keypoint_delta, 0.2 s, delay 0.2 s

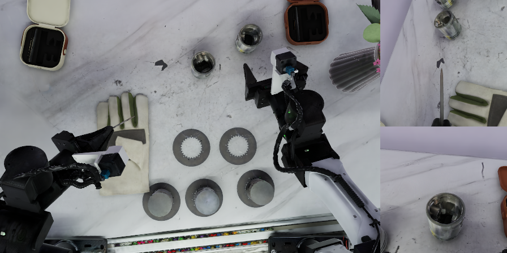R 187 749 179, -26 41 87, 96 1 28, 85. L -153 672 21, 56 55 62, 34 53 -78, 2. Camera 865, 2 100 5, 100 -2 0

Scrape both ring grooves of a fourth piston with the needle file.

R488537547495496500504495503 L500500500498498503501503496
